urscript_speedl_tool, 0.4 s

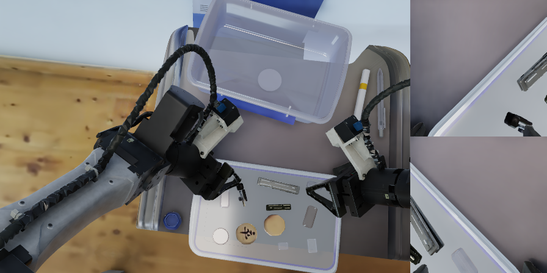R 212 714 90, -57 80 17, 76 43 49, 75. L 28 712 115, 62 79 0, 58 -46 -67, 76. Camera 744, 0 97 23, 100 0 0

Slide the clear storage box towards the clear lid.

speedl(in_tool([-0.002, 0.005, -0.019, 0.01, -0.01, -0.02]), a=5) # right
rq_move(46) # right
speedl(in_tool([-0.008, -0.003, -0.026, 0.01, 0.02, -0.03]), a=5) # left
rq_move(44) # left
